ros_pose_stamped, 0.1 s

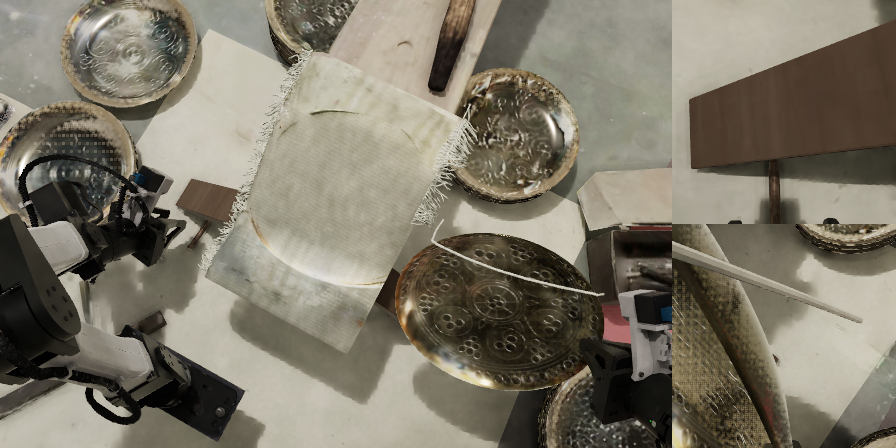R 305 -268 342, 36 50 -79, 60 -77 -22, 5. L 215 345 123, 61 -22 -76, -11 -97 20, 34. Camera 155 2 1039, 20 10 -98, 47 -88 0
right_pose: {position: {x: 0.3052, y: -0.2684, z: 0.3420}, orientation: {x: -0.904, y: -0.275, z: -0.259, w: 0.198}}
right_gripper: {position: 0.0049}
left_pose: {position: {x: 0.2151, y: 0.3452, z: 0.1230}, orientation: {x: 0.937, y: -0.020, z: 0.329, w: 0.112}}
left_gripper: {position: 0.0340}

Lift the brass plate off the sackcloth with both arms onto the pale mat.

right_pose: {position: {x: 0.2621, y: -0.2760, z: 0.3026}, orientation: {x: -0.909, y: -0.259, z: -0.194, w: 0.262}}
right_gripper: {position: 0.0000}
left_pose: {position: {x: 0.2101, y: 0.3426, z: 0.0795}, orientation: {x: 0.939, y: -0.005, z: 0.328, w: 0.101}}
left_gripper: {position: 0.0347}
